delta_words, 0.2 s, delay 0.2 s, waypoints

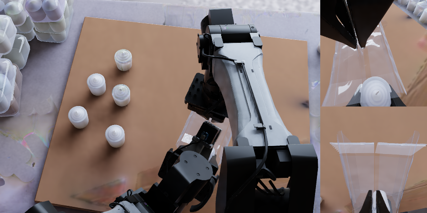R 103 722 328, 0 100 -1, 92 -1 -40, 8. L 87 755 259, 44 58 69, 84 -1 -54, 36. Camera 806, 0 90 44, 100 0 0

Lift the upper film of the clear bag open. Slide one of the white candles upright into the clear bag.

R right 0 tipaway 0 close 8 L left 1 down 6 away 2 tipnear 1 cw 1 tipleft 1 close 6
